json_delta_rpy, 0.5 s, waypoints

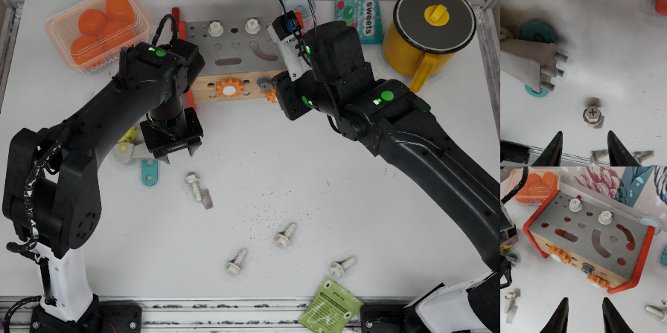R 395 -54 231, 60 41 -69, 56 -83 -1, 32. L 316 143 78, -22 -2 -98, 35 -93 -6, 42. Camera 12 10 876, 33 -1 -94, 0 -100 1

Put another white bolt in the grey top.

{"right": {"position": {"x": -92.9, "y": -79.9, "z": -3.3}, "rotation": {"roll": -3.4, "pitch": 6.4, "yaw": -3.0}, "grip": 0.34}, "left": {"position": {"x": -13.5, "y": -15.6, "z": 2.1}, "rotation": {"roll": -4.9, "pitch": 3.8, "yaw": -1.0}}}
